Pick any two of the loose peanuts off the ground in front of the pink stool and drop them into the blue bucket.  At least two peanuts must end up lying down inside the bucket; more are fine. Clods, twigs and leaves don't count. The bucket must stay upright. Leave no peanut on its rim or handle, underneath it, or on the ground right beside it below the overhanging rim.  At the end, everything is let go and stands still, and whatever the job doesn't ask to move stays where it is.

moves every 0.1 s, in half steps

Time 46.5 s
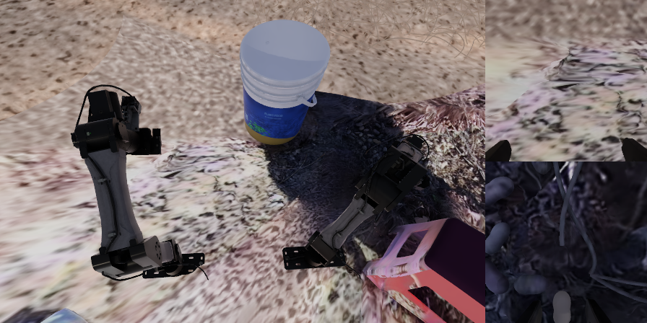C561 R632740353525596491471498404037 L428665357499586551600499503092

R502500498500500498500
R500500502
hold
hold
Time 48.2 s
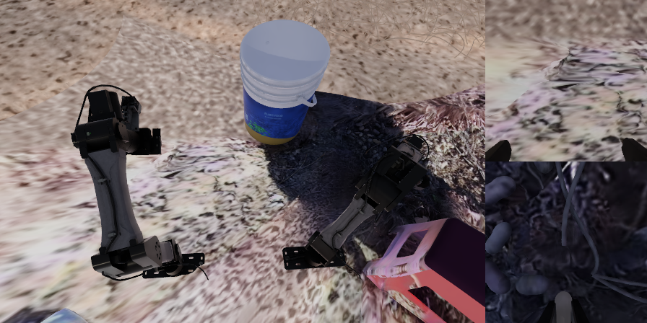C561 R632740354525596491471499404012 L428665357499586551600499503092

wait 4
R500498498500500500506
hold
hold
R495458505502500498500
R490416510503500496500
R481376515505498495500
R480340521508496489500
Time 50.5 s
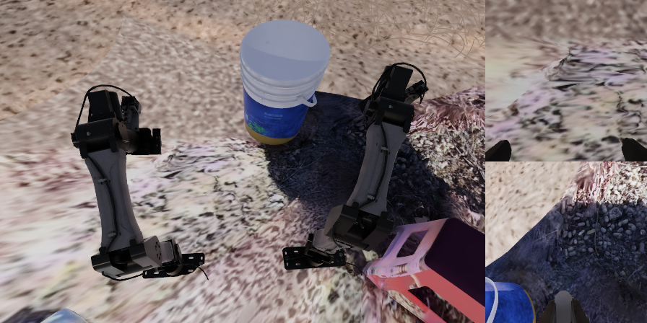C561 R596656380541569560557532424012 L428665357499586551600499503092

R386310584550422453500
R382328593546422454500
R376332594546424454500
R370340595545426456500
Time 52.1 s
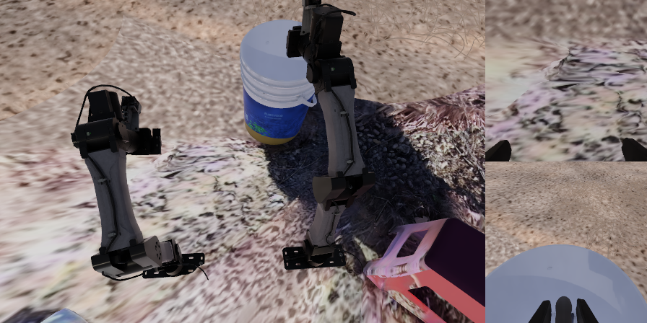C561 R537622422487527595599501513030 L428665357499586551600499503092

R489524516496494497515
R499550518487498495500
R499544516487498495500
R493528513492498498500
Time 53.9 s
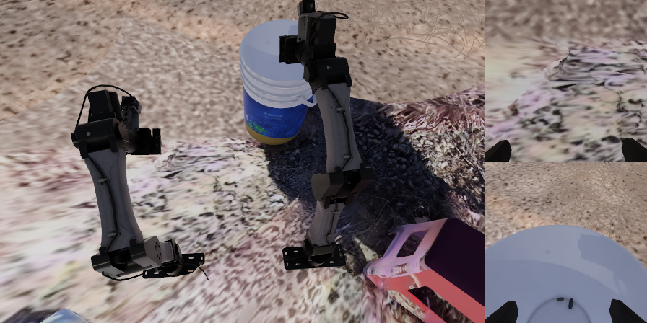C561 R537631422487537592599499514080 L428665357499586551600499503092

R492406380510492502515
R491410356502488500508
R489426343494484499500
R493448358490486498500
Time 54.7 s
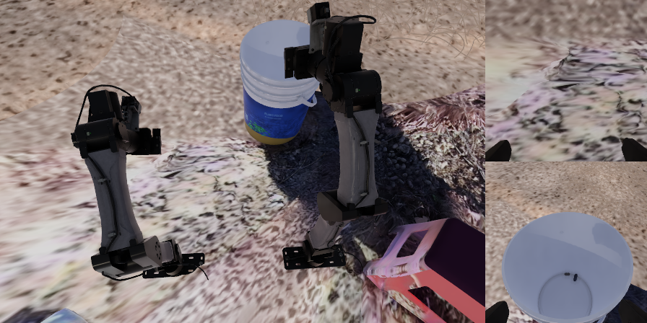C561 R537618393483541589598499519091 L428665357499586551600499503092

R499516484490498500500
R502538502486502497500
R504560519478504496500
R504554521482504497500
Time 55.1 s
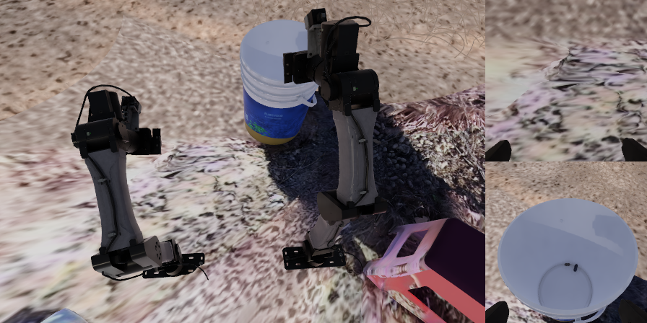C561 R537623394484548586598499519091 L428665357499586551600499503092

R502532513488502498500
R501514504
hold
hold
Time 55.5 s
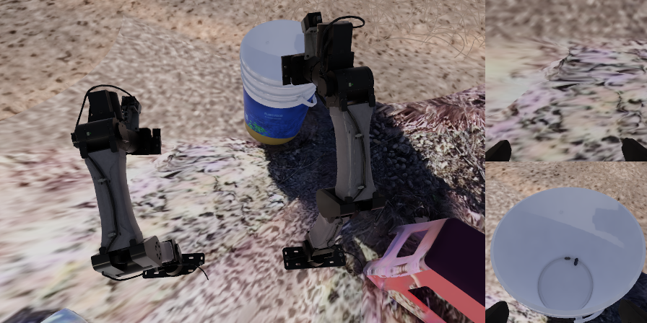C561 R536627395484552584598499519091 L428665357499586551600499503092

R502496498
R502492498
R502494498
R502494498
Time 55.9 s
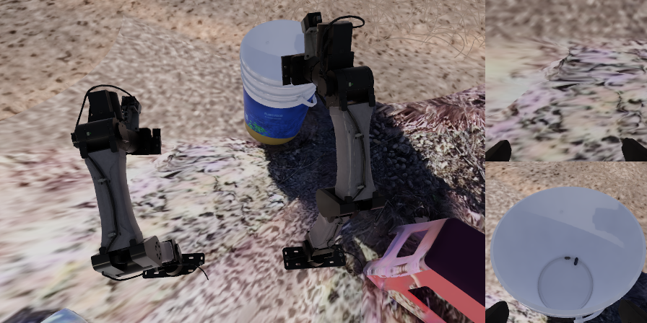C561 R536627395484552584598499519091 L428665357499586551600499503092

R502494498
R502496498
R502494498
R502494498
R502494498
R502494498
R502494498
R502496498
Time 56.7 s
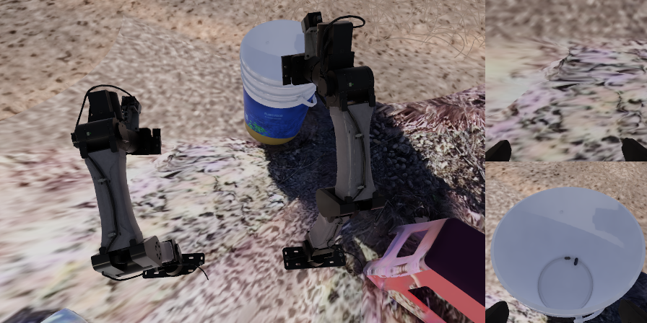C561 R536627395484552584598499519091 L428665357499586551600499503092

hold
hold
hold
hold
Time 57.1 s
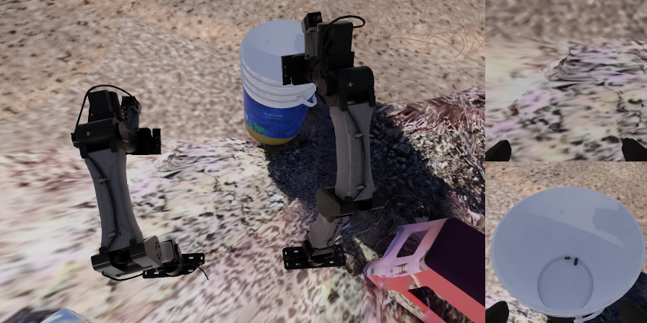C561 R536627395484552584598499519091 L428665357499586551600499503092

hold
hold
hold
hold
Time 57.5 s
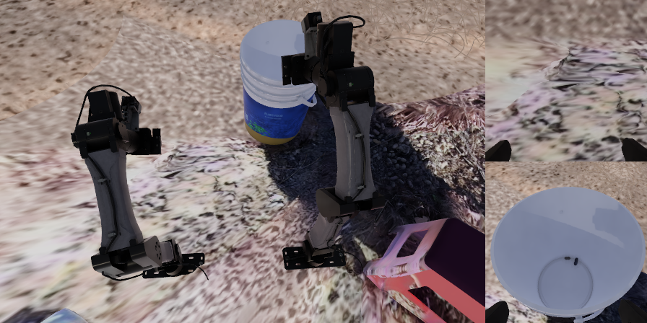C561 R536627395484552584598499519091 L428665357499586551600499503092

done
